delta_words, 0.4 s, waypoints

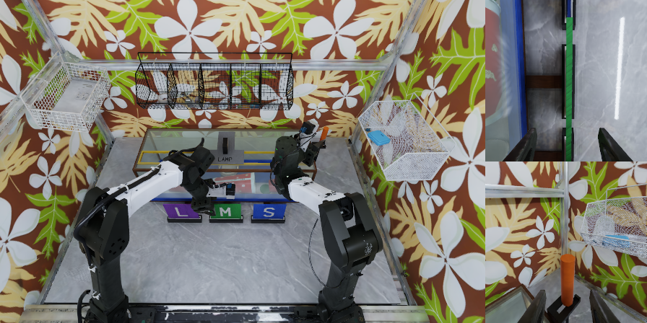R 244 613 600, 74 0 67, 67 0 -74, 43. L -103 787 448, 34 94 -1, -1 0 -100, 56. Camera 895, 0 77 63, 100 0 0

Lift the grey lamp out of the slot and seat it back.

R right 0 open 1 L left 11 up 42 tipaway 1 ccw 2 tipright 1
